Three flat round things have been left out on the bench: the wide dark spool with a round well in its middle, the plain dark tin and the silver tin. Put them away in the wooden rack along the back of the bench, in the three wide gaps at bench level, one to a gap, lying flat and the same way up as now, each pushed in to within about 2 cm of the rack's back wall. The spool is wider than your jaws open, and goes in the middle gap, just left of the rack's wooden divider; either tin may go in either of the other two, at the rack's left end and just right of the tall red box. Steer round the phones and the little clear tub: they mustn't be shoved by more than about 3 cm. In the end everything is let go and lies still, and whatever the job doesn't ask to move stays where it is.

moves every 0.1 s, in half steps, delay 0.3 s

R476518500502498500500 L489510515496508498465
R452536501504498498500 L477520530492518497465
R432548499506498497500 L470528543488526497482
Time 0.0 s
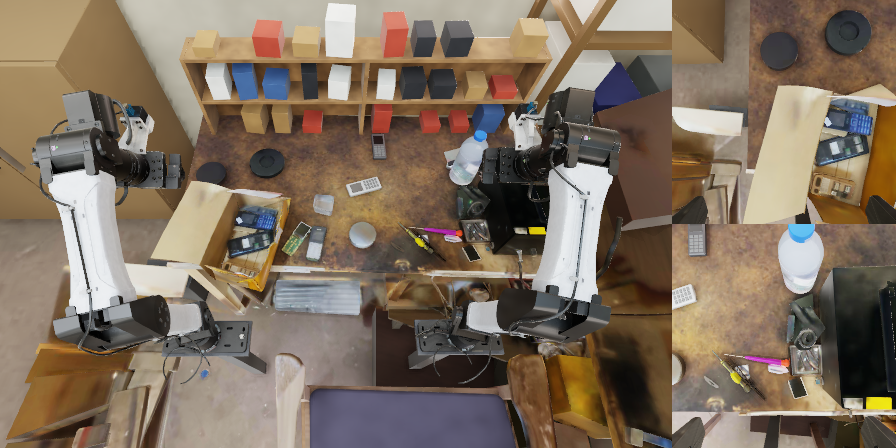C562 R591653365500588547600501498095 L410649360496588547600503502095

R450528501510502497500 L478520538492526497500
R456522506514506499500 L482520540498532498500
R455526511516506498500 L478524544504534498500
R441538508514504499500 L467532556504536498500
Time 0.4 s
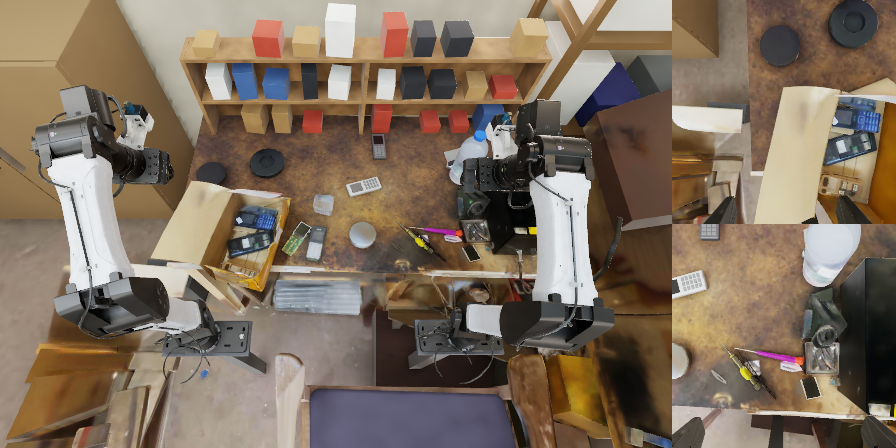C562 R581661364497589545600501504095 L406654365500591541600502496060

R455526509514506501500 L473526553506532499500
R457524514516508500500 L476528559512532499500
R453526515516506500500 L478526561520532498500
R441536510514504501500 L470536565522532496500
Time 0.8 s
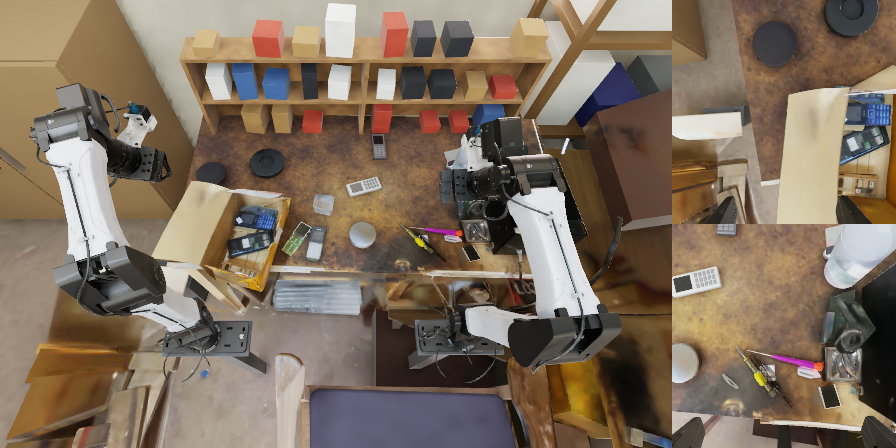C562 R573667364497588548600500506095 L402659369505593537599500485060

R455526511514506503500 L477538555518528496500
R457524512514508503500 L480546558518528494500
R453524515516506502500 L482546560521530494500
R441534512516504502500 L477554567525530491500
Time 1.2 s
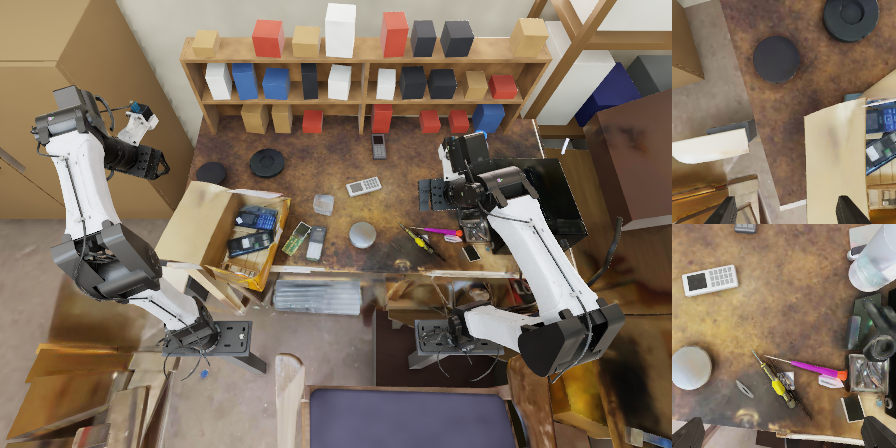C562 R562675364496586550600499509095 L396667378512591540596500471060

R455528511514506503500 L479546554521526492500
R455530515514506503500 L484546556521526492500
R449534517514506503500 L486546558525526489500
R439546514512504501500 L484556562527528487500
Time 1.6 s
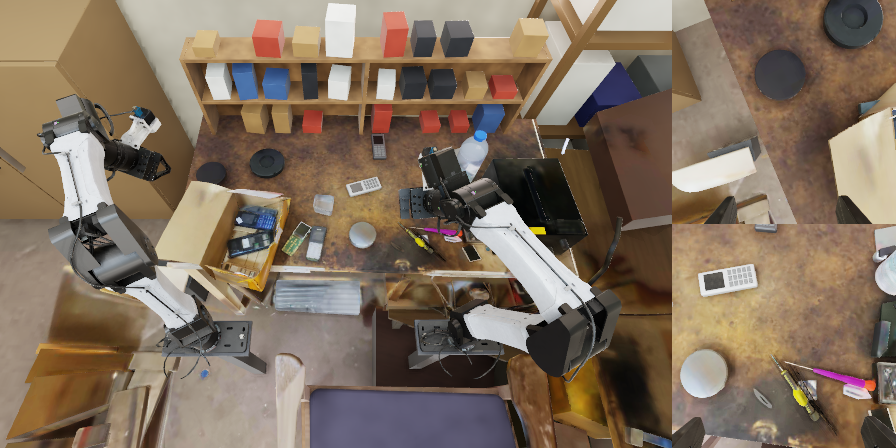C562 R552682364495584554599499511095 L392676385519588543592499461060

R453536513510506501500 L489550549521524488500
R455534517512506503500 L495552547521524488500
R451536517515506505500 L501552546525524487500
R441548512514504503500 L503564550527526485500
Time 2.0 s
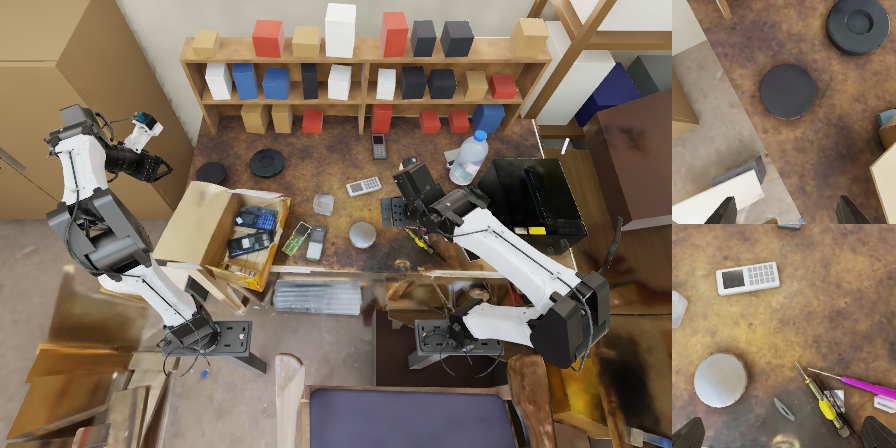C562 R544688364493583556599499513095 L389683392526584547588499453060

R453540511512504501500 L502556540521520486500
R455538515512506503500 L510556535521518488500
R453540517515506505500 L519552528523518488500
R447554513514504503500 L525558528523518486500
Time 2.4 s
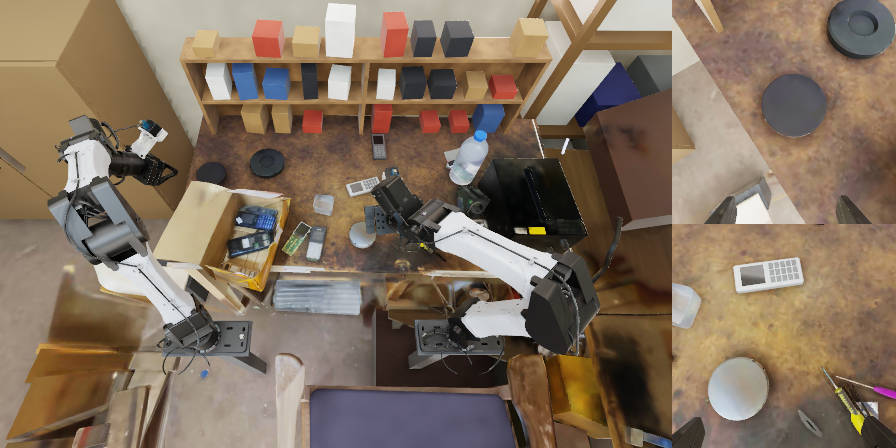C562 R534697364492581558599498515095 L388695399536579550582498443060

R459546510512504503500 L523550524519516486500
R469546511513504505500 L522546520517512488500
R477544512513506505500 L524536516517510490500
R479550508510504503500 L523534514515510490500
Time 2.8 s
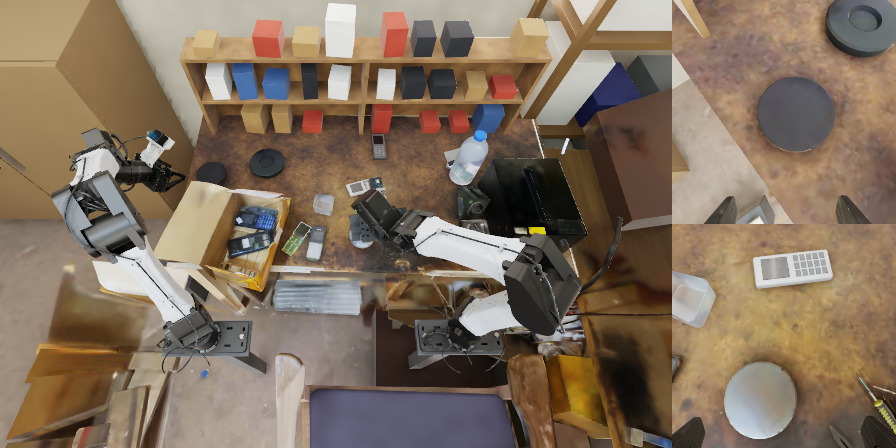C562 R526706364492579560599498517095 L389705401543574552579499438060

R482548506508504503500 L521532512513508491500
R485536508508504503500 L521528512511508491500
R491516511508506503500 L521526508509508491500
R495504511508504503500 L521524508507508491500
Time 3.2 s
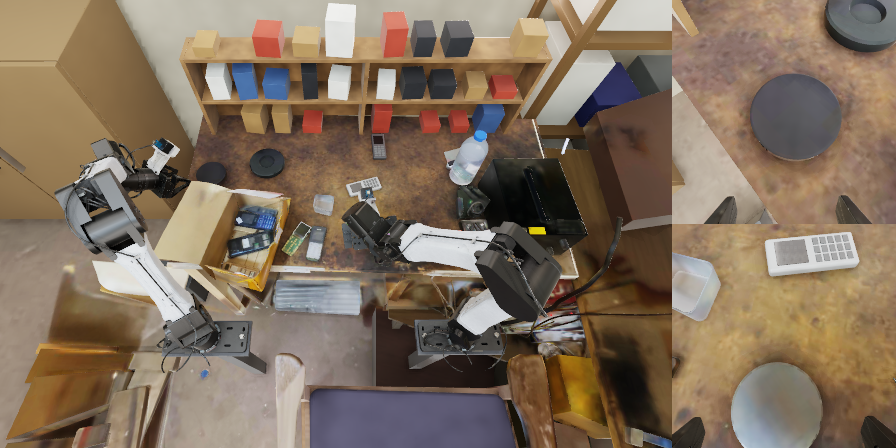C562 R522715364491578562599498517095 L390712403545570555577500437060

R501498508506504501500 L521524504505508491500
R504498504504504500500 L522524502505508491500
R506500503 L522522500505508491500
R506500501 L522522502505506491500
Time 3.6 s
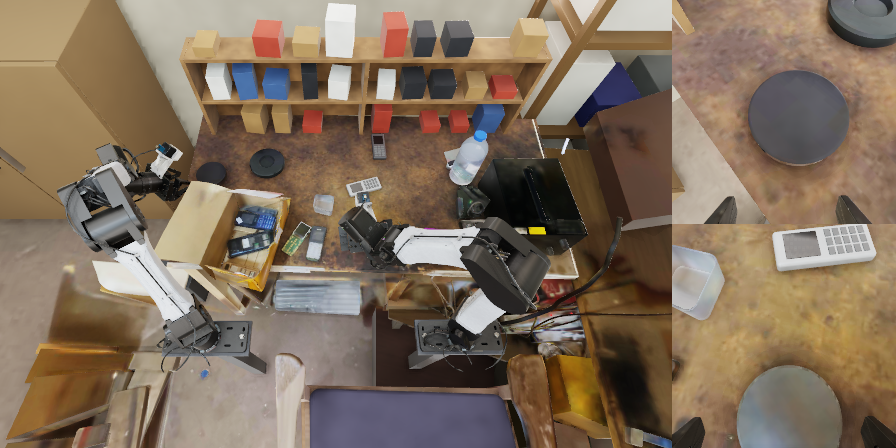C562 R520719364489577563599500517095 L391716403546569556577501436060

R506500501 L520522502503506492500
R506500501 L520518502503506492500
R506500501 L518512502503506492500
R506500501 L518506500503506492500
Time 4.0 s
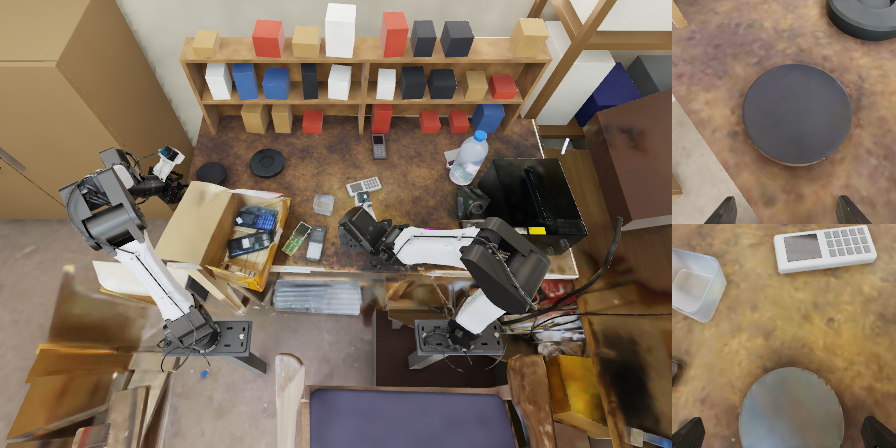C562 R520719364489576564599500517095 L391719403547568557576501436060

R506500501 L520506500503506492500
R506502501 L520506498501506490500
R504502500 L520506498501506490500
R502502500 L520504498501506490500
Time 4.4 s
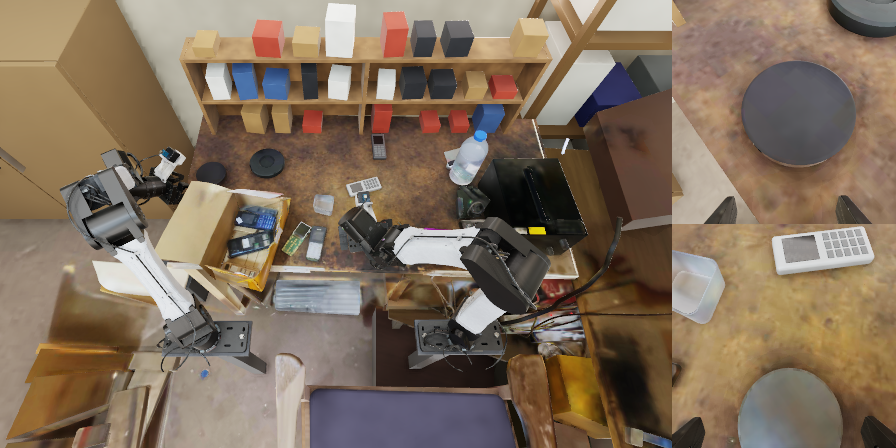C562 R520718365490576564599500516095 L391720403547568557576502435060

R502504500 L518504498501506492500
R502504500 L520506498501506492500
R502504498 L518506498501506492500
R502504498 L518506498501506492500
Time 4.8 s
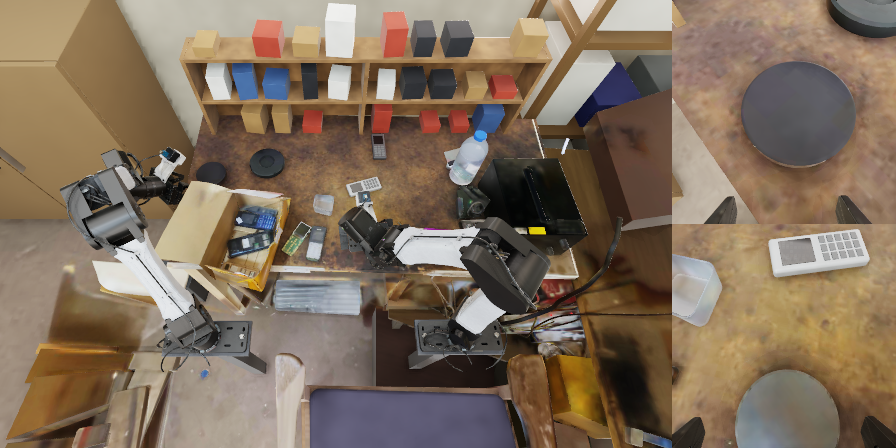C562 R520718365491575565599500515095 L391720404547568557576502435060

R502504498 L518506498501506492500
R502504498 L518506498501506492500
R502504498 L518506498501506492500
R502504498 L518504498501506492500
L514502499501504494500
L508500499
L504500498
L504500498
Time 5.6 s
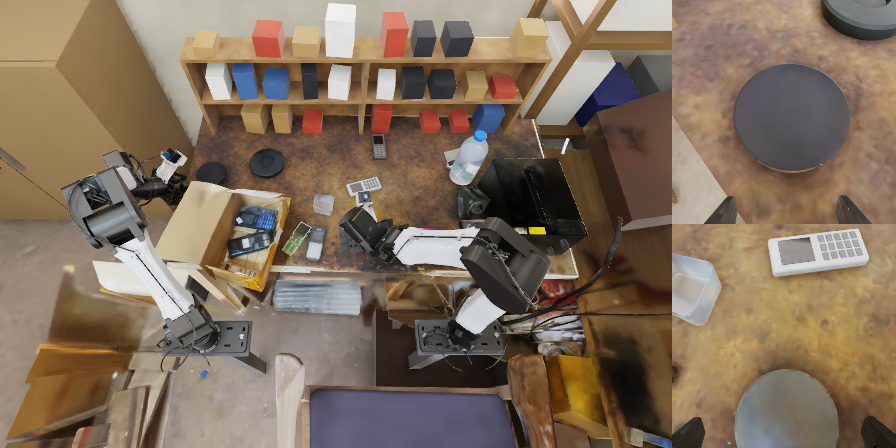C562 R521718365491575565599499515095 L393720404549566557575500434060

hold
hold
hold
hold
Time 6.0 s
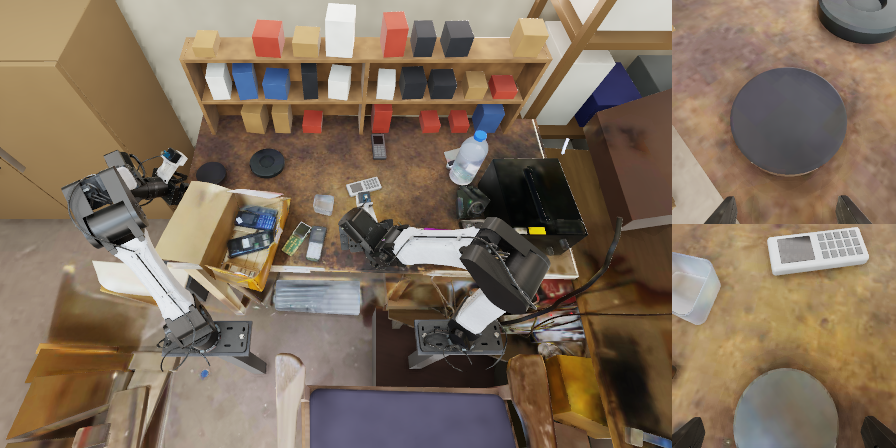C562 R521719365491576565599499515095 L393720403550565557575500433060

R500514500 L502516500
R502528498 L502532500
R502538498 L502542502
R498538502 L502546502
R493532507505500506500 L501530508
R489530509505500506500 L501518512
R489516509505500506500 L507516513
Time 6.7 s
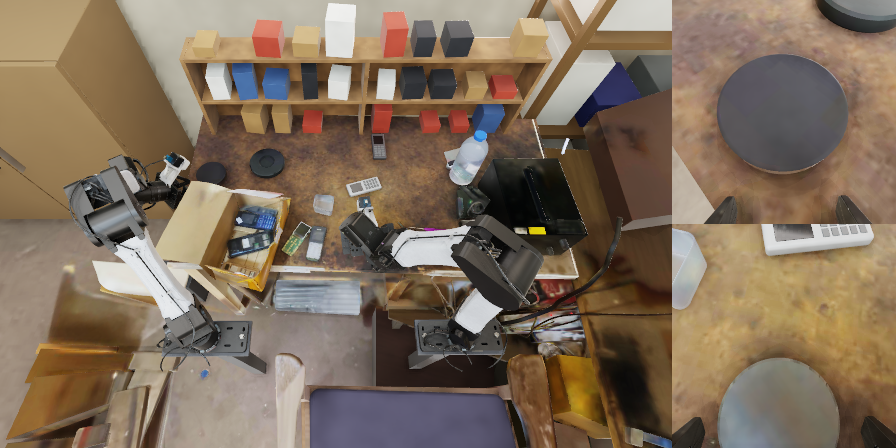C562 R522724363493577563599497515095 L394725403551565555575498433060

R489502509505500506500 L514516515
R494500505 L518516520494496501500
L518516522492494501500
L515518531492490501500
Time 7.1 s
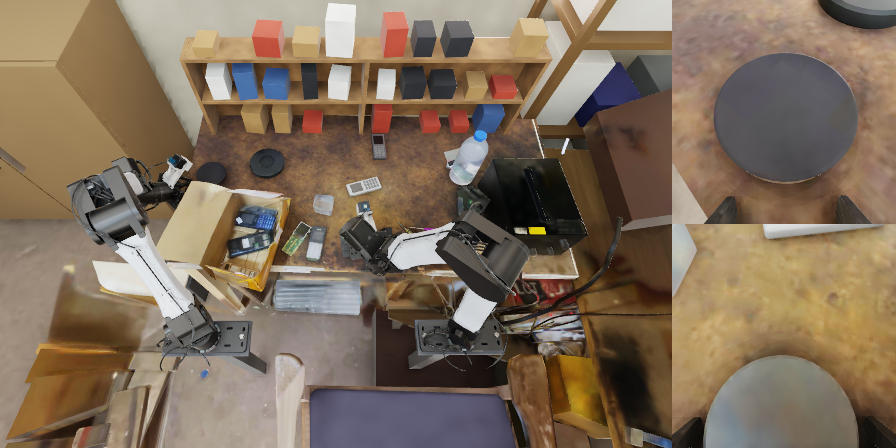C562 R522729364492576564599498514095 L395727405552563557574501432060

L512520539492488503500
L513522549492484503500
L514524557490482503500
L515524565490476503500
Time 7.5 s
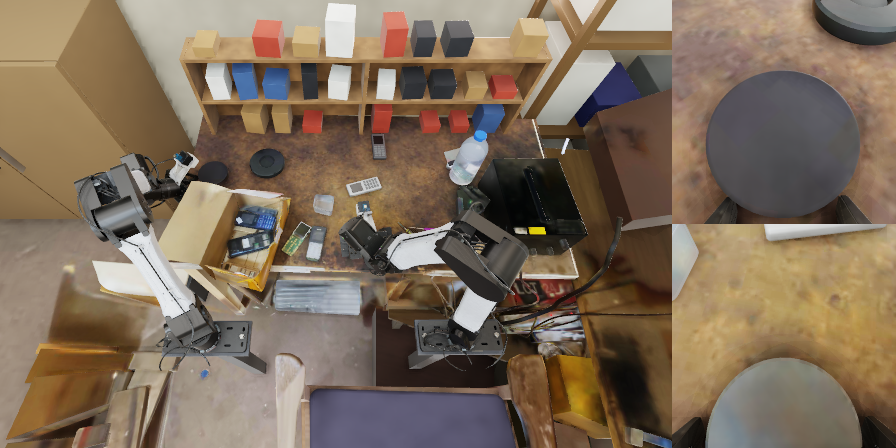C562 R521729364491576565599499514095 L399727408553562558573501432060

L513524571488474503500
L511524573486468505500
L510524575484464506500
L507524574484460506500
